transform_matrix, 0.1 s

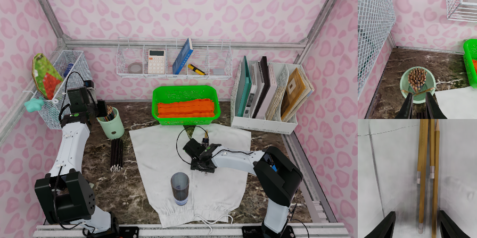R 295 -66 21, 37 -3 -93, -15 -99 -3, 60. L 459 392 272, 83 10 -55, 12 -99 -1, 19. Camera -128 40 876, 64 0 -77, 0 -100 -1
right matrix: 0.917 -0.149 0.370 0.295 -0.149 -0.988 -0.030 -0.066 0.371 -0.028 -0.928 0.021; gripper: 0.060
left matrix: 0.543 0.117 0.832 0.459 0.057 -0.993 0.103 0.392 0.838 -0.009 -0.546 0.272; gripper: 0.019

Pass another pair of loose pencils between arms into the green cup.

right matrix: 0.920 -0.150 0.362 0.293 -0.139 -0.989 -0.055 -0.072 0.367 0.000 -0.930 0.019; gripper: 0.061
